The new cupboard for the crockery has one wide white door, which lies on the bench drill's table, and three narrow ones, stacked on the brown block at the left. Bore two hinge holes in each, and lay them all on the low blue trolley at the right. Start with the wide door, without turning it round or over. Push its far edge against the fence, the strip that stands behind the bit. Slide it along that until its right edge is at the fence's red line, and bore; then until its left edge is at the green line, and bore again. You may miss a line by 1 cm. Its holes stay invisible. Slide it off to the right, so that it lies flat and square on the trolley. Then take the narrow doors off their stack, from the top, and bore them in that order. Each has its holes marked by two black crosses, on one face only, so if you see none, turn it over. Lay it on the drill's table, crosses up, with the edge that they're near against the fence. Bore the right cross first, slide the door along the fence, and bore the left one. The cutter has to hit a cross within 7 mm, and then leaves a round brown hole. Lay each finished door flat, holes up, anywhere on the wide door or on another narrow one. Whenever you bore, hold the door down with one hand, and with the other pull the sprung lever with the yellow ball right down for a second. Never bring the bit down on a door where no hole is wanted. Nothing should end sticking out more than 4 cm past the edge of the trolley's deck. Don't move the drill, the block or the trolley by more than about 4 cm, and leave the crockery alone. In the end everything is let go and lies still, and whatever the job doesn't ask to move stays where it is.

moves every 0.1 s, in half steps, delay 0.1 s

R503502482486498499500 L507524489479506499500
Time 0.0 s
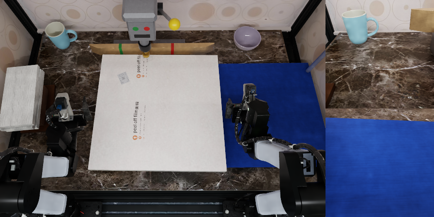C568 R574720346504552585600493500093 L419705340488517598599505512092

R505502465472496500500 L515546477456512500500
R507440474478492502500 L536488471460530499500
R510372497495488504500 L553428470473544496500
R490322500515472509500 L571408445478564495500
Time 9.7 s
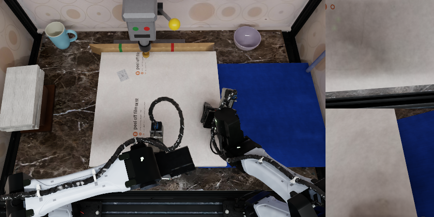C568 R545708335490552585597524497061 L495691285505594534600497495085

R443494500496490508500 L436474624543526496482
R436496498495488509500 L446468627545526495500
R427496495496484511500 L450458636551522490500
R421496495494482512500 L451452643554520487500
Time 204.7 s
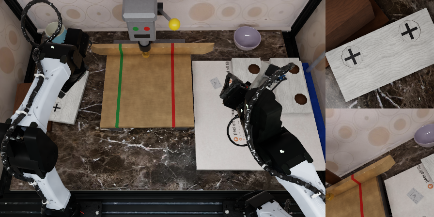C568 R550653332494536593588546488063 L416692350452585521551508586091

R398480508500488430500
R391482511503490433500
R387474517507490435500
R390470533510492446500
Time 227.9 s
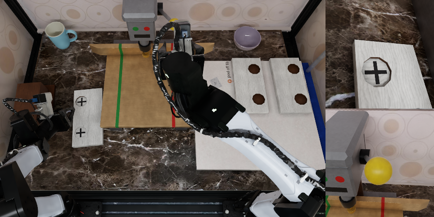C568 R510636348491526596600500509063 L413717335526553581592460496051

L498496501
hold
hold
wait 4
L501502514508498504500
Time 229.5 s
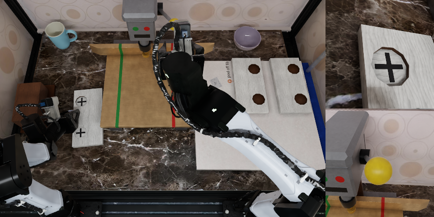C568 R510636348491526596600500509063 L414729338526551582592460496051

L506526488
L516522485
L525524483494502499500
L533526481492502499500
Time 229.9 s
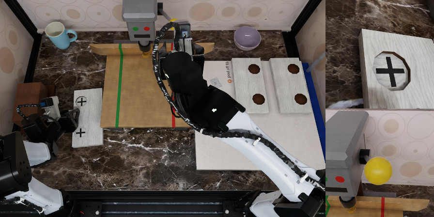C568 R510636348491526596600500509063 L414729338525550583592461495051

L536524481492500499500
L538524480492498499500
L536522481494496499500
L539520479493498498500
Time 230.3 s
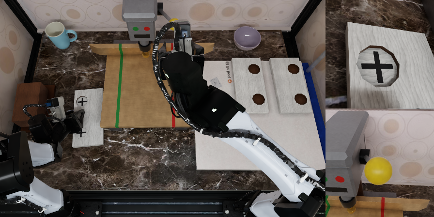C568 R510636348491526596600500509063 L419729338526550582592462495051

L544520478493500498500
L544520478492500496500
L544520478492500496500
L541520477492500496500
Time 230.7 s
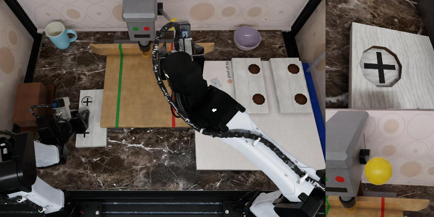C568 R510636348491526596600500509063 L424730338525550583592462495051

L538518477492500496500
L536518478493500498500
L535518479493500498500
L534518478492502496500
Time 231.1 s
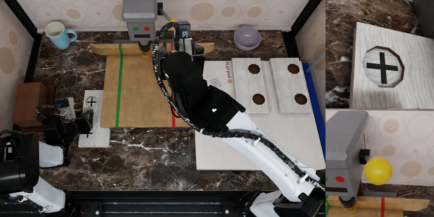C568 R510636348491526596600500509063 L427730338523551583593463497051

L532518476493506495500
L532516476492508493500
L532516476492510493500
L532518476492510493500
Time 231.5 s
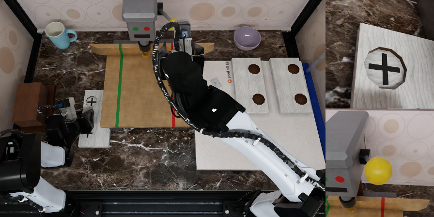C568 R510636348491526596600500509063 L427730338520551584593464500051

L531518475492512493500
L531516475494512492500
L531516478494512492500
L530516480492512493500
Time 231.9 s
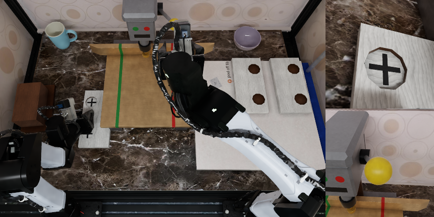C568 R510636348491526596600500509063 L427730337519551584593464500051

L530516483492512493500
L530516483492512493500
L530516483491512492500
L530516483491512492500
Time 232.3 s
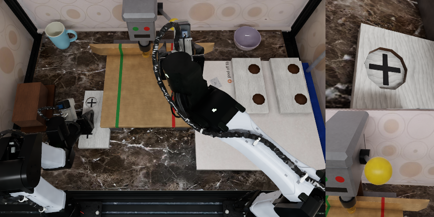C568 R510636348491526596600500509063 L427730337519550584594465500051

L530516483491512492500
L530516483491512492500
L530516483491512492500
L530516483491512492500
L529516482491512492500
L510518474491514492500
L488518466491514492500
L488520466491514492500
L490522475492510496500
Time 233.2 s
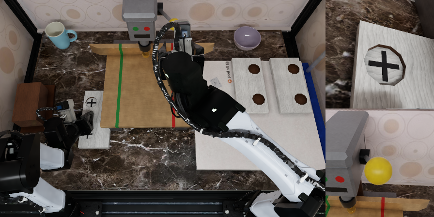C568 R510636348491526596600500509063 L427730335523551583592461498051

L490516488496504501500
L489514493
L501514494
L511514494
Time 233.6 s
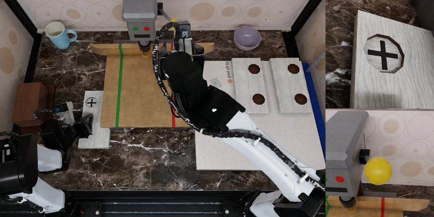C568 R510636348491526596600500509063 L427731334527551582591459495051

L521514494
L531514493
L539514494
L548512492495506494500
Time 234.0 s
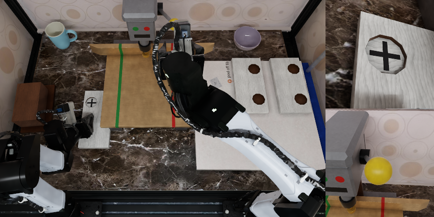C568 R510636348491526596600500509063 L427731334520551583593464499051

L548512492494510492500
L546512491494514489500
L546506491496518488500
L545500489494520487500
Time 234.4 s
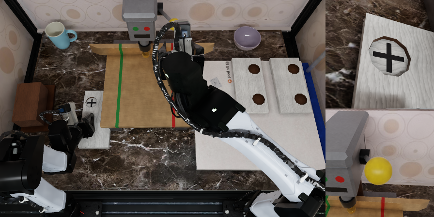C568 R510636348491526596600500509063 L427731334515552584594466504051

L544494490494520487500
L544488490496520485500
L542480492495522484500
L542476492495522484500
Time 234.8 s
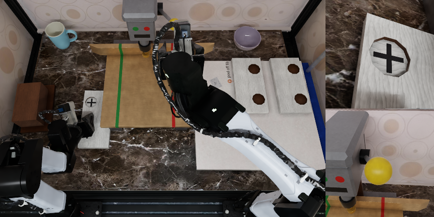C568 R510636348491526596600500509063 L427730334514552584594466505051

L544472490495522481500
L544472490495522481500
L545474492495522481500
L546476493492522481500
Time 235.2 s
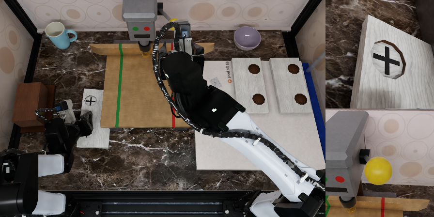C568 R510636348491526596600500509063 L427725334515551585594465505051

L546476493492522481500
L546476493492522481500
L549476494495522481500
L549476494495522481500
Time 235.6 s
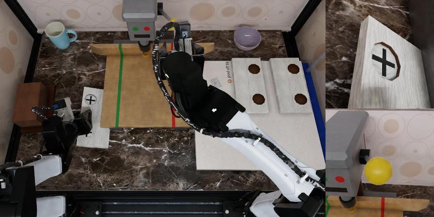C568 R510636348491526596600500509063 L428720334517551584593462504051

L550478495495520484500
L553476496495520484500
L555476494493520485500
L556478496494518487500
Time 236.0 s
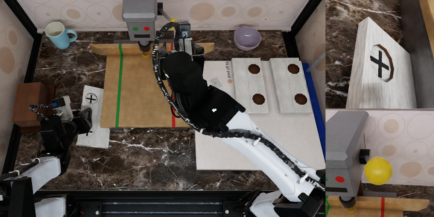C568 R510636348491526596600500509063 L429716334519550585592460503051

L556482496493518488500
L556486496491518489500
L556488496488518489500
L557492495488516489500
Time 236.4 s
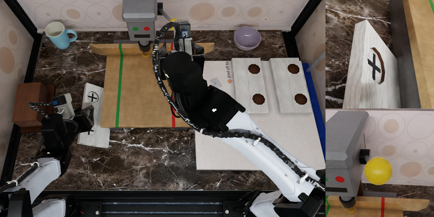C568 R510636348491526596600500509063 L433711334521547585591459500051

L554500490487514490500
L544510488484510493500
L533520486481504495500
L523526487479500499500
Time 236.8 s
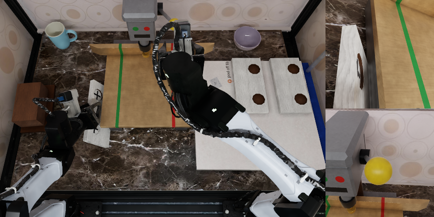C568 R510636348491526596600500509063 L442705335530543585589455491051

L516530487478496502500
L510532490477492503500
L492536491478488505500
L482538494479486506500
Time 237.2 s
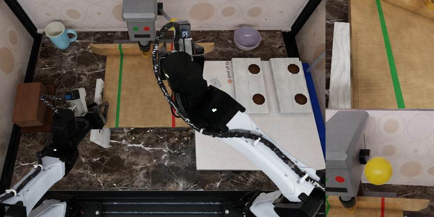C568 R510636348491526596600500509063 L448703334535543583587453487051

L479540494481488505500
L479540494481490505500
L479540494481490505500
L479540494482490507500
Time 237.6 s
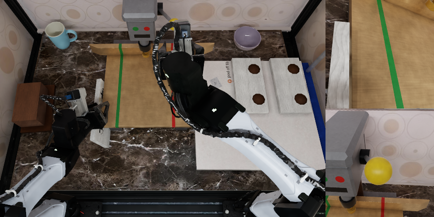C568 R510636348491526596600500509063 L449702334534543584587453489051

L481538492482490507500
L481538492482492507500
L482538491484492505500
L482538491485494507500
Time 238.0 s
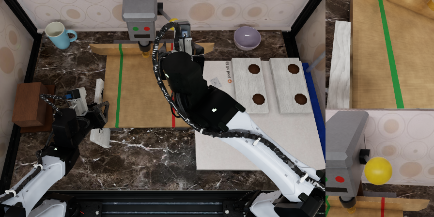C568 R510636348491526596600500509063 L448703334534544583587453490051

L482538491485494507500
L484538490485494507500
L484538490485494507500
L482538491485494507500
L482538491485494507500
L482538491485494507500
L484538490487494506500
L500500500500500500500
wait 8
R464512488498474501500
R430526474497446503500
R411564457494424499500
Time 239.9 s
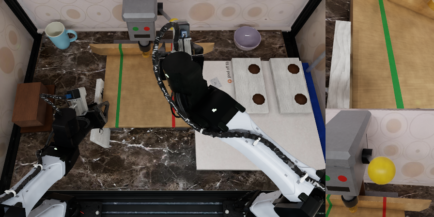C568 R508637347486527595599500514063 L448703335534544583587452490051

R408590443492412496500
R403600453492412493460
R394596468495414494460
R382592488498418494460
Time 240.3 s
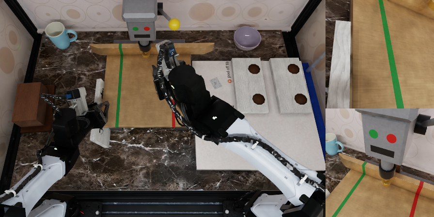C568 R497653341454536581587499549034 L448703335534544583587452490051

R373606502497420493477
R372622511494424489490
R376618513494426489500
R377588517496432495500
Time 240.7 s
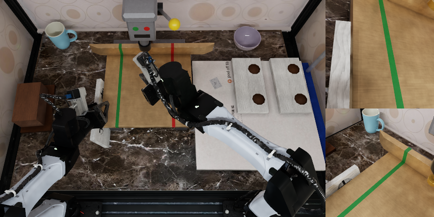C568 R481673343432545558565499576000 L448703335534544583587452490051

R378566521500436500500
R376560518500444500500
R375570511496448498500
R371574506493454495500
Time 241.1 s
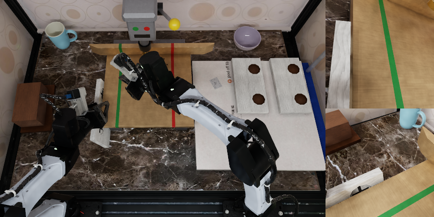C568 R463686350420548537542500591000 L448703335534544583587452490051

R367574505492458493500
R379556497497466497500
R397540491500472500500
R444532481496480498500
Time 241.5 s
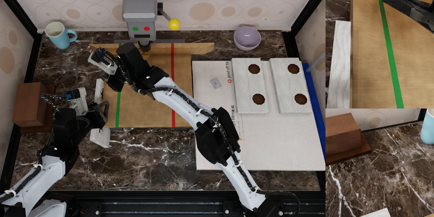C568 R443693357415546525527498596000 L448703335534544583587452490051

R474524480495486497500
R492538478492490493500
R495546481493492495500
R493556482495492497500
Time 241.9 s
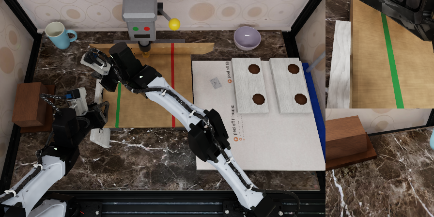C568 R438694356414546522523497597000 L448703335534544583587452490051

R493566482493492495500
R492566483495492497500
R490558488497494500500
R490562488497494500500
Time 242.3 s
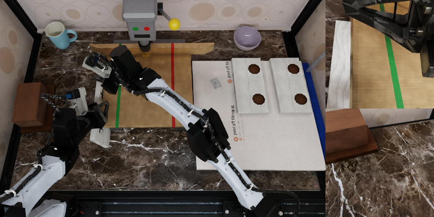C568 R439699356414547521523498597000 L448703335533544583587452490051

R491568486496494498500
R491554486497494500500 L499514493493500501500
R491546486497494500500 L499526486487500503500
R491542486496494498500 L494520479481500508509
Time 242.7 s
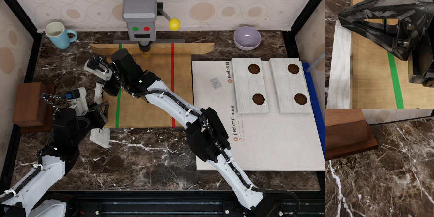C568 R438704356414547521523498597000 L448703335533544583587452490051

R491536486496494498500 L489512470476502515509
R491536486496494498500 L473484450479504528506
R493534485496494498500 L459458433487506539500
R494526487496494498500 L442452413495504551500
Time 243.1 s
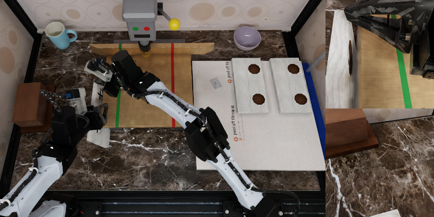C568 R438706356414547520522498598000 L446703330530555578591459495058

R496514488 L426448408503504557500
R497500493 L404448413508484555500
R497494497 L386448417513464551500
R499494498 L402466417527442530500
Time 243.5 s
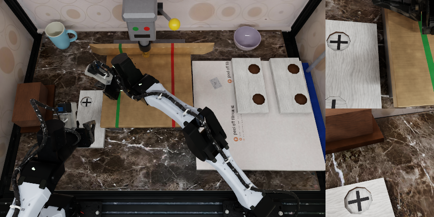C568 R438709354414548517520500598000 L436699314514564576598481497058

R500494500 L419490416537428511500
R501494502 L490528424543448486500
R501494502 L536546437546464468500
R501494502 L553538454540482473500
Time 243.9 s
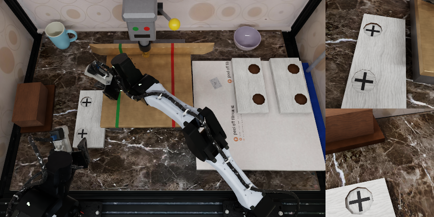C568 R437709354414548517520500598000 L433703299499555584599488509058

R501494502 L544522469532488479500
R501494502 L506490495528476480500
R500496500 L492478509525474480500
R501494502 L485470517521476478500
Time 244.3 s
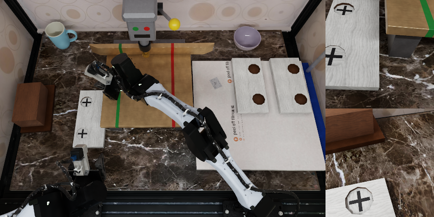C568 R437709354414548517520500598000 L443711291504549587599487503058

R500494500 L493472513518484481500
R501496502 L498476510513488484500
R501496502 L500478510514490486500
R501496502 L502480509511494488500
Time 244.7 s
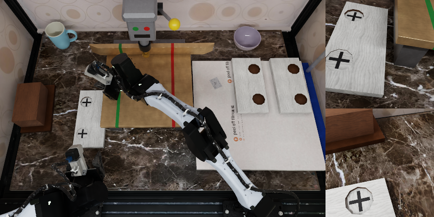C568 R437709354414548517520500598000 L441710292500545589598482509058

R501496502 L503486507508496491500
R500496500 L504490505503500495500
R500496500 L504496502
R500496500
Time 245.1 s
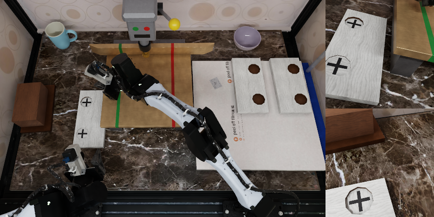C568 R437709354414548517520500598000 L441708293500541591597477511058

R500496500
R500496500
hold
hold
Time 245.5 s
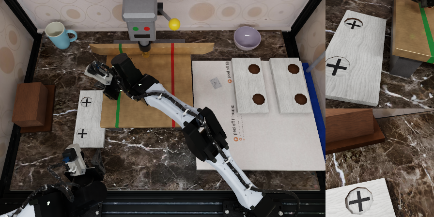C568 R437709354414548517520500598000 L441707294500541591597477510058

R500496500
R500496500
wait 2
R497484505500506500500 L547490513500542487491
R493474511499512498500 L593478525501584476491
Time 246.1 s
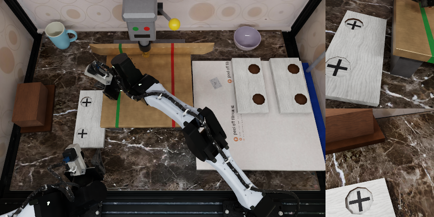C568 R437709354414548517520500598000 L441708294501542591597478510057

R489448514500518500500 L530454576519568479494
R485430517500522503500 L471434614537546498500
R492444512497518503500 L436472627524534504500
R499464508496512501500 L419504632510532502500
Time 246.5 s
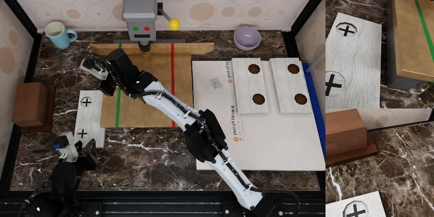C568 R435699356414545524526498597000 L435708304509543590594468506051

R505492506493508498500 L443516633507542497500
R505504506493506498500 L474498639518550491500
R505506506496506498500 L491464651540546496500
R503504507497506500500 L479456658550534501500
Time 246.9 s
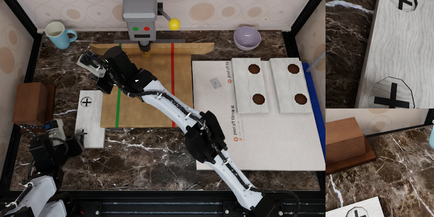C568 R435696356415545525528499596000 L420729316516564575592462513051

R503504507 L489486607537524501500
R502504506 L503514554522516498500
R502504506 L513506528520512499500
R503502503 L514506520516510500500
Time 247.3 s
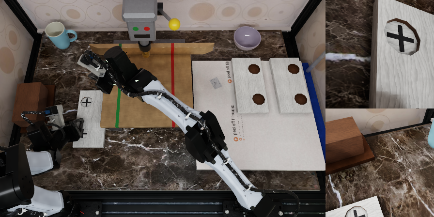C568 R435696356415546527530499596000 L418732330524557579592460501050

L524506511510508500500
L535506505503506497500
L547506501
L551506500
